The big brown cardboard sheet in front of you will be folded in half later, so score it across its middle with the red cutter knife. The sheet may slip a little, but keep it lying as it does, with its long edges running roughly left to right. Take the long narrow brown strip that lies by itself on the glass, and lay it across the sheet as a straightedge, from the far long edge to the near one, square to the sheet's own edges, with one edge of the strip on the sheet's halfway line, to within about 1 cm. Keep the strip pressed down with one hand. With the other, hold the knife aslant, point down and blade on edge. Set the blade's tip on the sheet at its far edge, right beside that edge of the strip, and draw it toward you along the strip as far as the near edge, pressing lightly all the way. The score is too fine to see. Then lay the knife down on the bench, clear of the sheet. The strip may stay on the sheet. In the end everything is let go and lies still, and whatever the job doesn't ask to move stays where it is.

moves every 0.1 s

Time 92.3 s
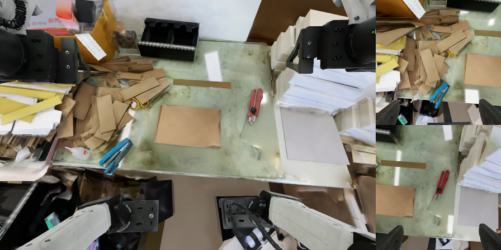C567 R564565313500588547600499502094 L442565306499589546600501500094

R501505502498502500464 L508503506501508501461
R502511505496505500464 L515507512501517502461
R502518509495506501481 L524513521502522503480
R503524513495507501500 L532518528502525502500
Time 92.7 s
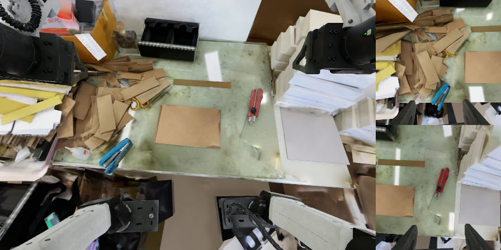C567 R565569314500590543600500499059 L445567308502589545599504488056

R502519513497505500500 L527515525503520501500
R502518514498505500500 L528515525503519501500
R501518514498505500500 L530515524503520501500
R501518513498505500500 L530514522503519500500
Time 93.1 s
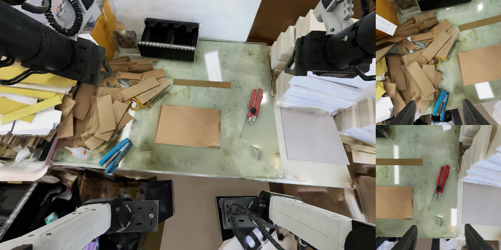C567 R565575317501592539600501495059 L454573315509589544595506469056

R500521513496505500500 L531518523502520500500
R501523513496505500500 L533520523501521500500
R501520511496504500500 L532518520501519499500
R501522511496504500500 L533520520501520499500
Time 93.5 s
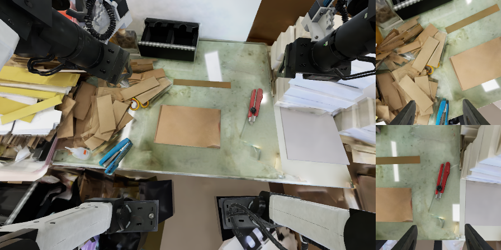C567 R565582320501594534600502492059 L462579321516590540588506452056

R500523511496505500500 L533520520501521500500
R500521510496504500500 L531517518501520499500
R500524510495504500500 L533521519500521499500
R501524511495505500500 L534522519500522499500
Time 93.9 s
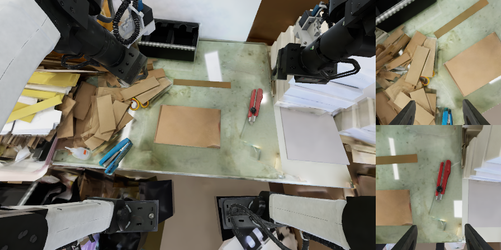C567 R565589322501596529599503489059 L470586326521591535577507437056

R500522509495504499500 L531518517500520499500
R500524509495504500500 L532519518500521499500
R501525508495505500500 L533517520501522499500
R501523507495505500500 L531512519502520499500
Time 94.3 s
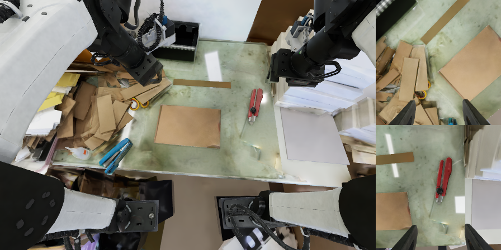C567 R565597324501597523599503485059 L478596331525593527564505423056

R501525507494505500500 L533513520502521498500
R501526508494504499500 L534514520502522498500
R500523506495504499500 L530511518502520498500
R500526506494504499500 L531516518500521498500
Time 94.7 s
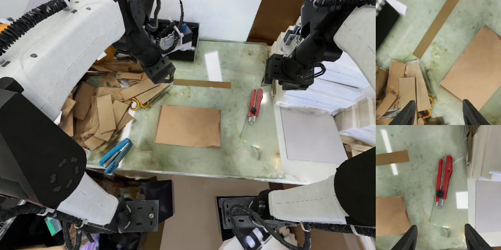C567 R565604327501598518598503482059 L486602336528594521549505413056

R501527506493504500500 L532518517499523498500
R501524506494504500500 L529515515499520498500
R501526505493504500500 L529520511497521498500
R501527505493505500500 L529522510496523499500
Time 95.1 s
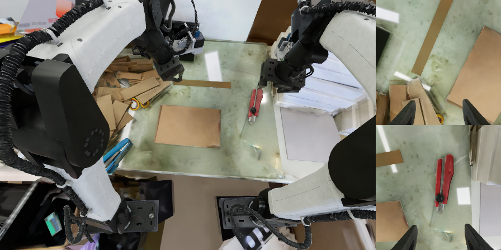C567 R566611329500599513598503479059 L494609344531594516532506405056

R501523503494504500500 L525518507496520499500
R501525501493504499500 L524521506495518499500
R502524500493503499500 L523523504493516499500
R502525499492503500500 L523522509494515499500
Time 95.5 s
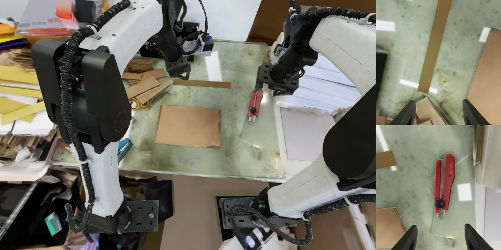C567 R566617330500600509597502476059 L499615350532594512518506402056

R502525499491503500500 L521523507494514499500
R502521498493503499500 L517520501493512499500
R502513499495502499500 L513513495493510499500
R502509500496502499500 L511511493493509499500
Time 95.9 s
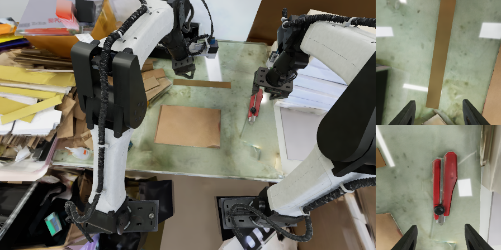C567 R566624331499600503597502475059 L504622356531595508507506400056

R502509499496502499500 L509511492493509499500
R503510499496503499500 L509512492493509498500
R503509500496503499500 L509514490492508499500
R503508499496503499500 L508513489492508499500
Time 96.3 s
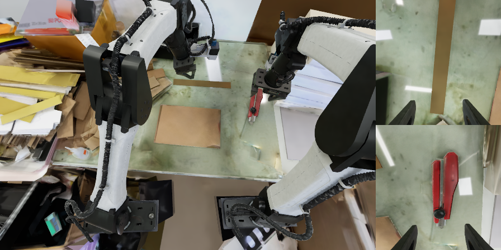C567 R566626331499600501596501474059 L506624358531595506502506400056

R502508499496502499500 L509511489493508499500
R503506500497502499500 L508511489493508499500
R503505500497502499500 L508510488493507498500
R503503500497502499500 L507509487493505498500
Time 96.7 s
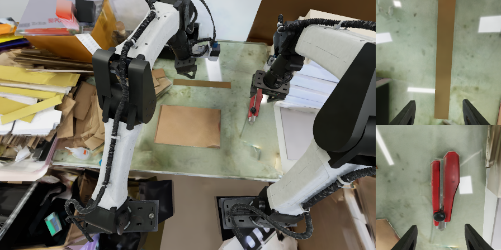C567 R566628331498600499596501473059 L507626359531595505497506400056

R502502500498502499500 L506507485492504498500
R502501500 L505506486492503498500
L505505486492503498500
L505506486493503499500
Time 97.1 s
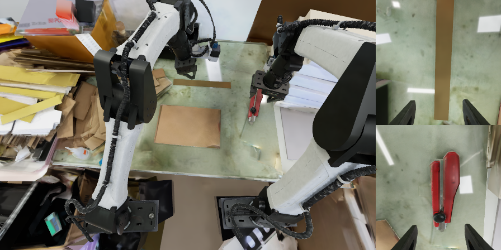C567 R566629331498600499596501473059 L507626359532595504496505400056

L505506486493503499500
L504505488494502499500
L503503491495501499500
R500499498 L501501495
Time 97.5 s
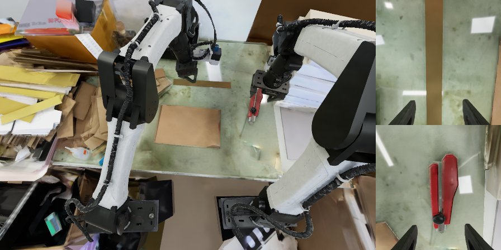C567 R566629332499600499596500472059 L508628356532595498494500400056

R500499497 L500499498
R500500496
R500500496
R499500497
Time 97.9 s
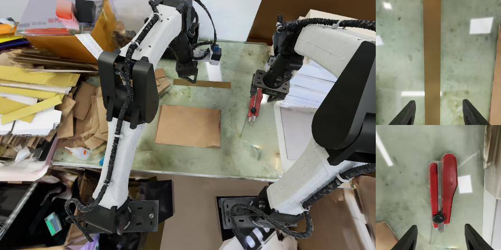C567 R567629331500600498596500471059 L508628355533594497494499400056

R499500498
hold
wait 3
R501511500 L507510509503498501500
R502522499499500500500 L514521516504496501500
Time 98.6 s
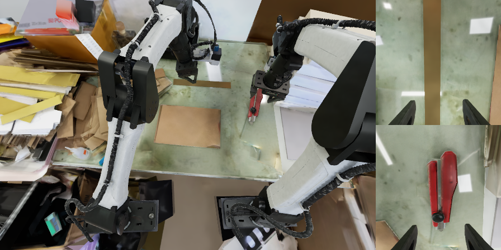C567 R566629331499600497596500471059 L509628356533594497494499400056

R502523499 L515523518505495502500
R502529498 L515530522506495502500
R503530498500501499500 L512530525508495502500
R503527500 L506525521508496501500
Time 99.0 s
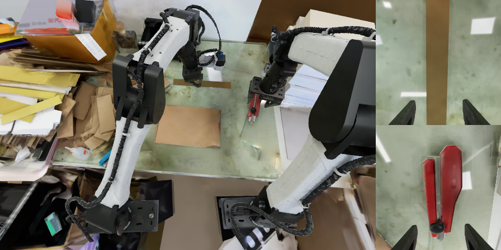C567 R566636329499600494596499471059 L513637358532595498495500400056

R503524502 L503521515506498501500
R503519502503501499500 L499518508503498502500
R502516502503501500500 L497514505502498503500
R502513501 L495516502500498504500
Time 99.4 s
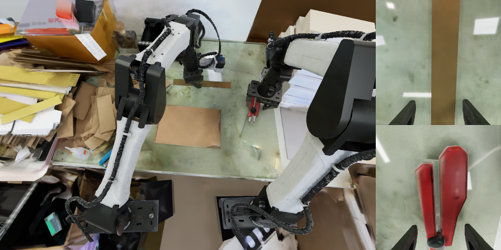C567 R567640330500600494596499471059 L514641359533595500495501400056

R502512501 L494517499499498505500
R502510500 L495515500499498505500
R502509499 L495516500499498504500
R502509499501501500494 L496515501500498504491
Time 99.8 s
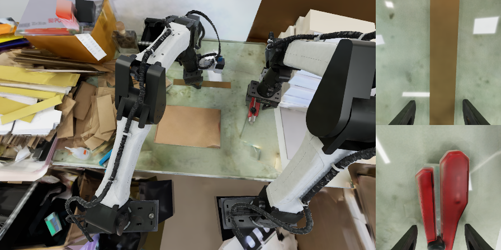C567 R567641330500600495596499471058 L514641359532595499495501400054

R502508498501501500494 L496515501500498504491
R502506499501501500460 L495515501500498504473
R501504500501501500460 L495515502500498504477
R502504499500501499463 L495515501500498504488
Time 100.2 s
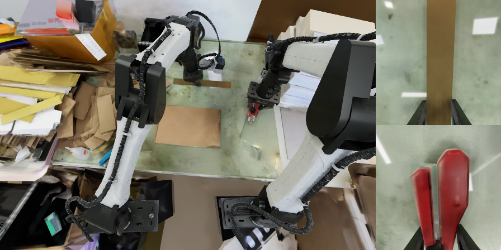C567 R566642330499600495596500471039 L514641359533595499495500400029

R502503498500501499462 L495515501500498504500
R502503498500501499462 L495515501500498504500
R502503498 L495515501500498504500
R502500498 L496504499499498504506
R502496498 L497494497499498503500
R500491501 L498489504502491502500
R499486504 L500484512505483501500
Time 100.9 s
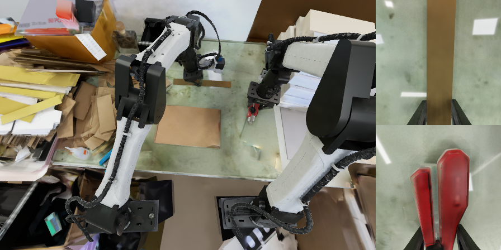C567 R566642330499600495596500471039 L514641359533595499498500400029

R496483508502498499490 L500477509506476500500
R493479511502495499490 L499471506506472499500
R490479512502492499490 L496465499506469498500
R488480512501491500490 L496459497508468497500
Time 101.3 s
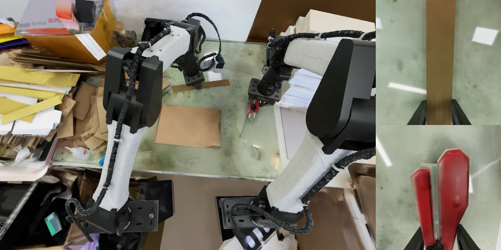C567 R566640333500600498596500471039 L512641353530595502521496402029

R484484510499489500490 L495457495509468496500
R482487509499488500490 L496456495511469496500
R482490508498488500490 L496460493511469496500
R482491507498488500490 L495465491510469496500
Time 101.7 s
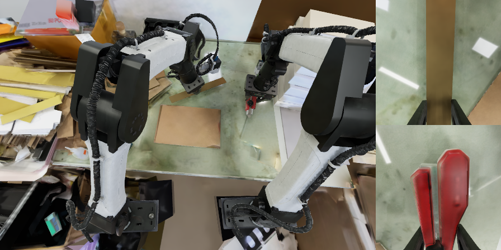C567 R563638336500600498598500479039 L509635344527596510547496412029

R483491508498488500490 L493470490509469497500
R483491509499488500490 L492472491509468497500
R486491506499471500490 L491474491510468497500
R490491503499454500490 L490475491510467497500
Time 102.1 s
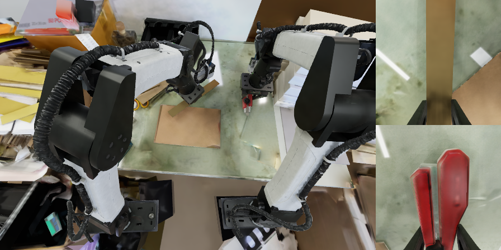C567 R560639338500600498600500494039 L506634333522596515569496428029

R492491501499441500490 L490476491511467497500
R493491501499434500490 L490477492511466498500
R493491501499430500490 L490480491511466498500
R493491501499428500490 L489481491511466498500
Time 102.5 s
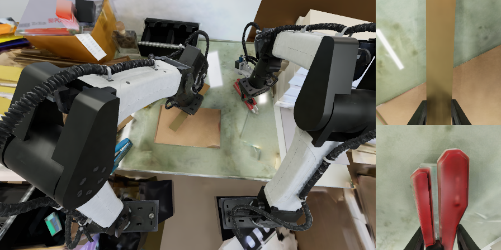C567 R560639338500600498587500549039 L502634324515597521586498449029

R493490501499428500490 L490483490510470498500
R493490501499429500490 L491484492510474498500
R493490501499446500490 L494483500510481497500
R492491501499450500490 L496485502510484498500
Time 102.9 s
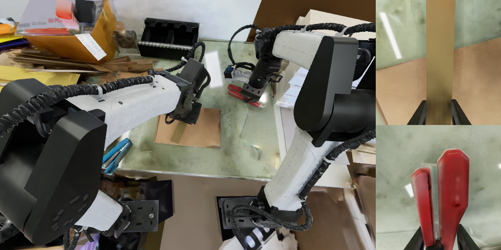C567 R560639338501600499550501587039 L500634316509597523594499466029

R492491501499454500490 L497486503510486498500
R492491501499456501490 L498487500510488498500
R492491501499464501490 L498485502509491498500
R492491501499467501490 L498485506510490498500
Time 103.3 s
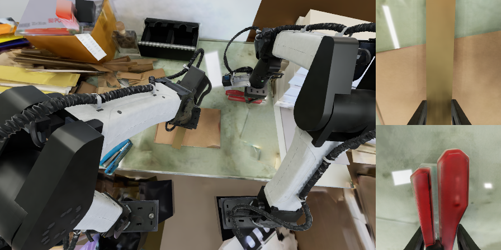C567 R560639338501600499511501599039 L499636312506597523597500475029

R492491501499469501490 L498485508510489498500
R492491501499469501490 L498488506510488498500
R492491501499470501490 L497488506510488498500
R492491501499470501490 L498488507510487498500
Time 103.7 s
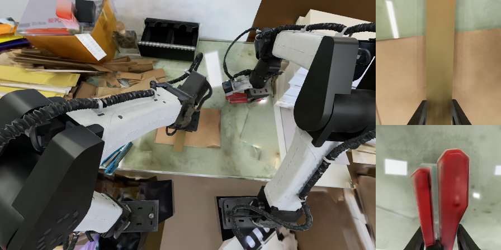C567 R560639338501600499486501599039 L498637310503597523599501483029

R492491501499475501490 L498486509510489498500
R492490501499482501490 L500484511511492498500
R492491501499488501490 L500484512510494498500
R492491501499492501490 L500483513510495498500
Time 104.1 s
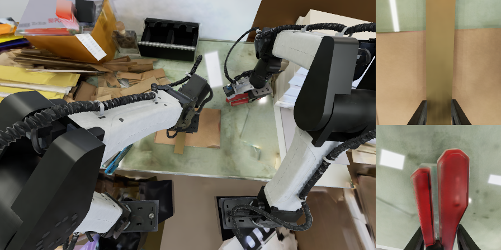C567 R560639338501600499473501596039 L497637309502597524599501488029

R492491500499494501490 L501483513510496498500
R492491500499495501490 L501483513510496498500
R493492499499496501490 L501483513510497498500
R494495497498498501490 L501486512508497498500
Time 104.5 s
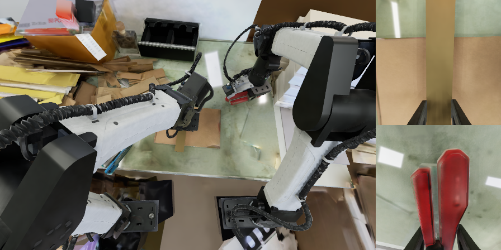C567 R559637339501600500469501595039 L498635311502596529600500490028

R497497497 L500492508505498499500
R498498498 L500498503
hold
hold
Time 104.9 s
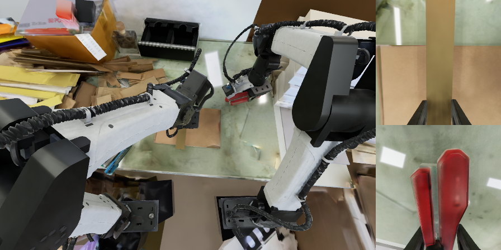C567 R558636338501600498468502595039 L498633313502595533600500492028

hold
hold
R499507502501500500490 L503507500501500499500
R499515503 L506513500501500498500
R499520504502500500490 L505518499500501499500
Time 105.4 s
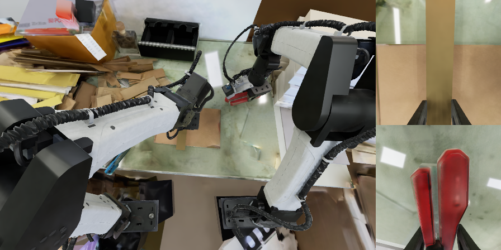C567 R558637338501600498468502595039 L498635312503594534600500492028

R499524505503500500490 L504521499498501499500
R500522504503500500490 L502521499
R500518504 L500522497497500501500
R500513504 L499517496496500502500
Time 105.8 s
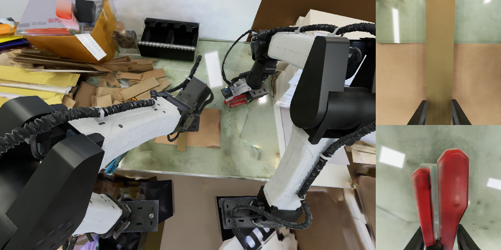C567 R558641339501600498468502595039 L499638312504594534600499492028

R500510503 L498514495496500502500
R500510502502500500522 L499511496496501502514
R500509501501500500522 L499511496496501502500
R500509500501500500520 L499511496496501502496
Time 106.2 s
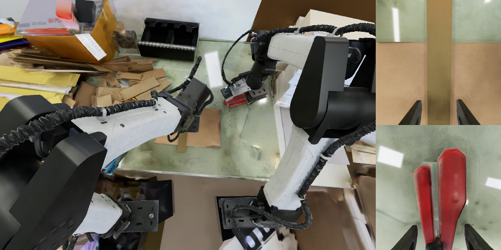C567 R558642339501600500468501595059 L498638312503594534600499492039

R500508500 L499511496496501502490
R500506500 L499511496496501502495
R500505500 L499511496496501502500
R500505500 L499508497497501501500
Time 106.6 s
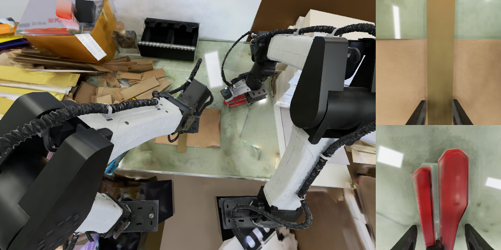C567 R558642339501600500468501595059 L498640311502595532600500492031

R500505501 L500504498
R500502500 L500503498
R500499500 L500503498
R500489499 L498496495497500501500
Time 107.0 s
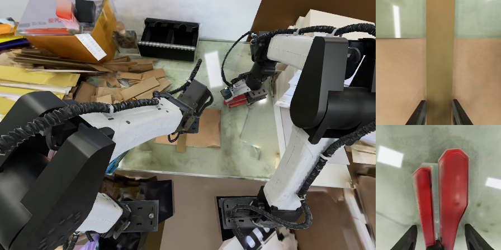C567 R558642339501600500468501595059 L498641311502595532600501492031

R500480498499500500500 L495489492495500503500
R500471497 L501481493496502495513
R500461497 L508473497497503487513
R500465498499522500500 L514468503500503479507
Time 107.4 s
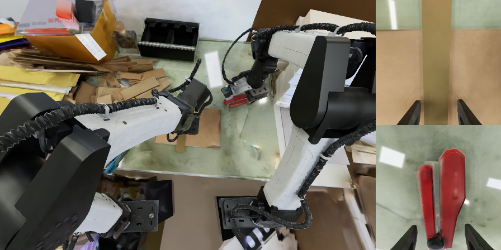C567 R558639339501600498469502595060 L499639309506596527599496490043

R500470497500544500500 L516465507502503473500
R500475496501562500500 L514470507503503471460
R500478496501571500500 L513475506504504470460
R500478498502576499500 L512480505504505470479
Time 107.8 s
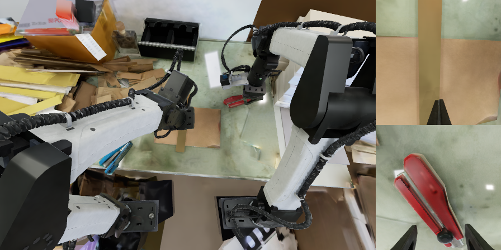C567 R558638338501600496521504598060 L499635310528592526596473492000

R500478499502579499500 L513480507505505470500
R500478500503580499500 L513481509506504471500
R500478501503580499500 L512482509507504472500
R500478502503581499500 L505490506506502480500
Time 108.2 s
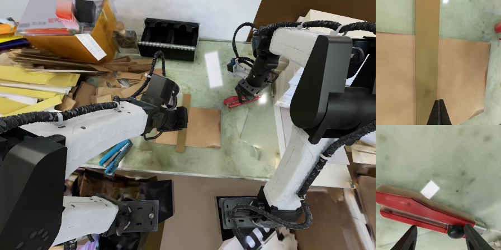C567 R558638338501600495582502558060 L499636310548584525588452494000

R500478502503581499500 L498498504504500487500
R500478502503581499500 L499499504504500491500
R500478502504581499500 L502499505504501492500
R500478502504581499500 L504497505504502493500
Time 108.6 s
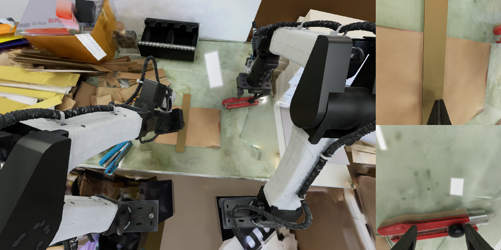C567 R558638338501600494599499486060 L498638310552581525585447496000

R500478503504581498500 L505495505504502494500
R502477506509565494505 L504492505504502495500
R504475509513548489505 L503493504504501496500
R504473508516534484500 L502493504503501496500
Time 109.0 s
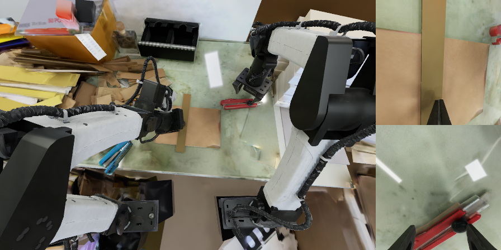C567 R557637338503600496575495434064 L498638310554580526584445495000

R506471509519527480500 L502493503503501496500
R507471508520524477500 L502494503503501497500
R508471508521522476500 L502495502502501498500
R508471506521521476500 L501496501
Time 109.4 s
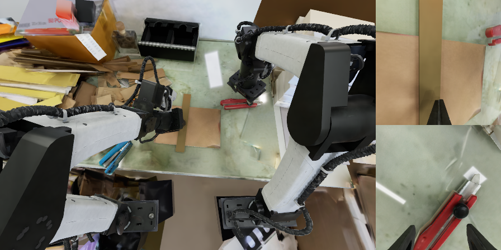C567 R555634336521598504560490421064 L499638311556578527582443494000

R508471505521520476500 L501496502
R508471504522520476500 L500496502
R507470504522519475500 L500497501
R505473502520517478500 L500497501
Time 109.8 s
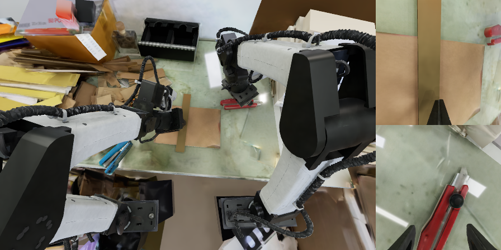C567 R552632335539592510549489414064 L499638311557578526582443493000

R503474503518513481500 L500497501
R507477502514511485500 L500497501
R507481501511509487500 L500497501
R507484500509507488500
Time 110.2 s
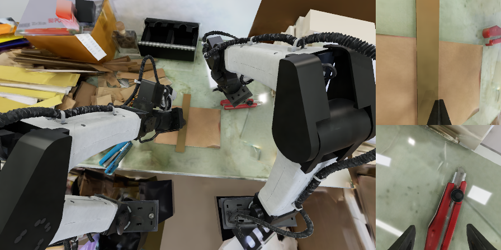C567 R550630335550585517540495409064 L499637311557578527582443493000

R505486499507506488500
R504488498505505488500
R504489497506507486500
R505489497508509483500
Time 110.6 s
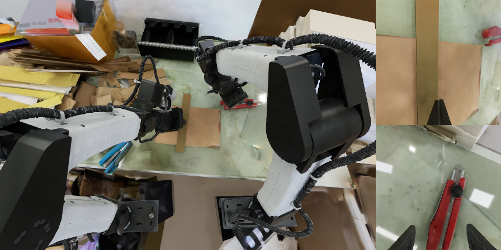C567 R547630334556581519537496407064 L499637311557578527582443493000

R506487498508508484500
R508484501507507487500
R511482503506505490500
R511482504505504492500
